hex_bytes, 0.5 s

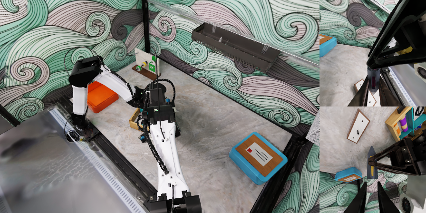R 54 599 380, 34 86 39, -36 -27 89, 25. L 32 645 390, 41 16 -90, -83 -35 -44, 22. Camera 821, 0 77 64, 100 0 0

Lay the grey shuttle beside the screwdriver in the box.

7297257FA79C8179A1B997B27C374D95E7F56CEE18
